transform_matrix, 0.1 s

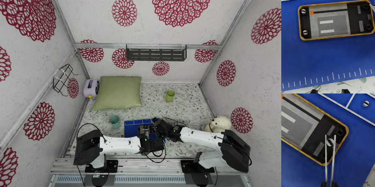R 204 -69 52, 41 25 -88, 57 -82 3, 6. L 134 33 78, 50 -4 -86, -6 -100 1, 28. Camera -132 71 868, 66 -1 -75, 0 -100 2
right matrix: 0.710 0.575 0.407 0.204 0.518 -0.818 0.251 -0.069 0.477 0.032 -0.878 0.052; gripper: 0.006
left matrix: 0.861 -0.064 0.504 0.134 -0.051 -0.998 -0.040 0.033 0.506 0.009 -0.863 0.078; gripper: 0.028

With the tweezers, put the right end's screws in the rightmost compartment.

right matrix: 0.797 0.368 0.480 0.246 0.344 -0.928 0.140 -0.082 0.497 0.054 -0.866 0.048; gripper: 0.003
left matrix: 0.861 -0.063 0.504 0.134 -0.049 -0.998 -0.042 0.033 0.505 0.011 -0.863 0.078
